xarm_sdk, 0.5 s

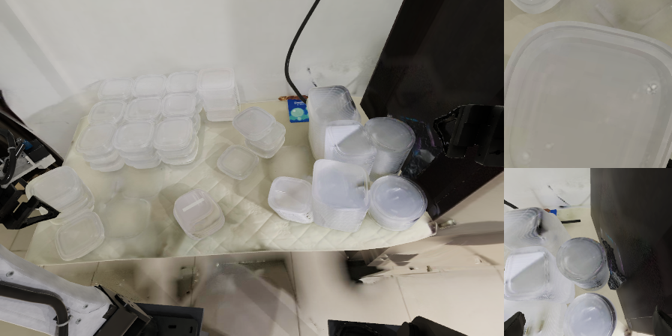R 278 -271 297, 82 2 -58, 2 -100 -2, 92. L 217 490 91, 28 -19 -94, -54 -84 2, 92. Camera 1 14 568, 57 6 -82, 8 -100 -2
right.set_servo_cartesian([278.1, -271.1, 297.4, -178.2, -54.7, -0.5])
right.set_gripper_position(850)
left.set_servo_cartesian([217.0, 490.4, 90.8, 179.0, -19.8, -32.1])
left.set_gripper_position(850)

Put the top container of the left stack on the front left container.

right.set_servo_cartesian([278.1, -271.1, 297.5, -178.2, -54.7, -0.5])
left.set_servo_cartesian([217.9, 490.4, 91.8, 179.0, -19.9, -31.5])
left.set_gripper_position(776)
